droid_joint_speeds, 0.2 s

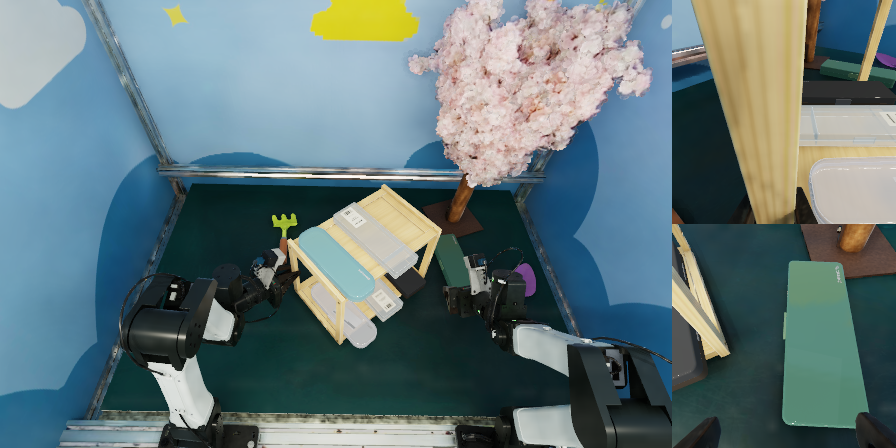R joints 4 79 23 19 -10 -7, 346 -275 68, 78 17 -60, 22 -98 1, 82. L joints -4 104 24 67 45 8, 363 155 105, 63 -76 -16, -77 -64 1, 18. Camera -129 56 877, 64 -1 -77, 1 -100 1

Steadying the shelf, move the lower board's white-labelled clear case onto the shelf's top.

[0.41, -0.23, -0.12, -0.08, 0.07, 0.08, 0.09, 0.00, 0.00, 0.00, 0.00, 0.00, 0.00, 1.00]
